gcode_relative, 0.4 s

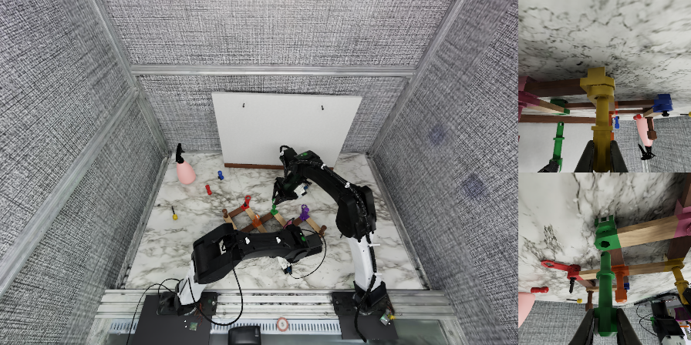R 357 -12 118, -17 49 -86, -95 -33 0, 19. L 213 11 80, 59 31 -75, -44 90 2, 14. Camera -124 59 886, 64 0 -77, 0 -100 0

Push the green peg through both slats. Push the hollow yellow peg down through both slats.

T1 G91 G1 X0.0 Y0.0 Z0.0 A0.0 B0.0 C0.0 S5.9
T2 G91 G1 X0.3 Y-0.4 Z-1.6 A0.5 B0.2 C0.1 S0.0
